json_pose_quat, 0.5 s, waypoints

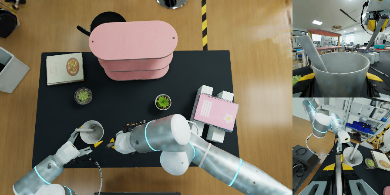R 603 82 291, -20 71 -67, 92 38 13, 12. L 653 200 168, 68 -71 -19, -72 -70 0, 110. Camera 645 -67 1207, 18 0 -98, 2 -100 0
{"right": {"position": [0.603, 0.082, 0.291], "rotation": [0.298, -0.486, -0.775, -0.273], "gripper": 0.012}, "left": {"position": [0.653, 0.200, 0.168], "rotation": [0.247, 0.710, -0.302, 0.586], "gripper": 0.110}}

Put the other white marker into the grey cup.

{"right": {"position": [0.635, 0.211, 0.373], "rotation": [0.442, -0.538, -0.598, -0.397], "gripper": 0.000}, "left": {"gripper": 0.069}}
